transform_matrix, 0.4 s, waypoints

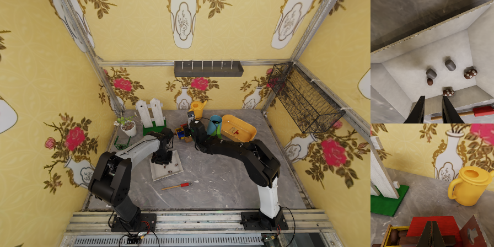R 488 42 154, 90 31 -32, 32 -95 0, 0. L 272 181 58, -2 -3 -100, -7 -100 3, 21. Camera -59 61 802, 64 0 -77, -1 -100 -1
right matrix: 0.307 0.323 0.895 0.488 0.100 -0.947 0.307 0.042 0.946 -0.005 -0.323 0.154; gripper: 0.000
left matrix: 0.997 -0.073 -0.017 0.272 -0.073 -0.997 -0.030 0.181 -0.015 0.031 -0.999 0.058; gripper: 0.021

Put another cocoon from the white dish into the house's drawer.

right matrix: 0.375 0.330 0.866 0.480 0.163 -0.943 0.289 0.037 0.913 0.033 -0.408 0.125
left matrix: 0.999 -0.039 -0.014 0.265 -0.039 -0.999 0.005 0.185 -0.014 -0.004 -1.000 0.049
